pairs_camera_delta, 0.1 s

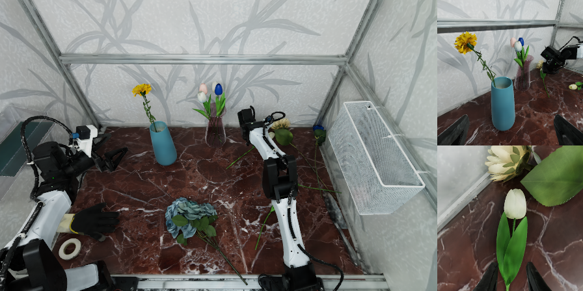R 195 -26 1097, 40 12 91, 68 62 -38, 28. L -344 -7 766, 65 -52 56, 76 49 -43, 95. Camera 885, 0 -64 -77

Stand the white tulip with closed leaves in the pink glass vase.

R: position x=+16 y=-2 z=+23 rotation rx=+2.1 ry=+2.2 rz=-0.5 grip=+1 | L: position x=+0 y=+0 z=+0 grip=+1
